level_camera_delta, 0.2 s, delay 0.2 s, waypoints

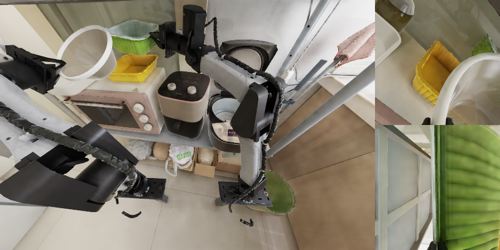R -139 83 535, -86 -15 48, -13 99 8, 4. L -399 119 353, 5 15 99, 71 -70 7, 14. Camera 557, -2 76 65, 100 3 0

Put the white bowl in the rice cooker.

R440530510493499493496 L500501500500500500486
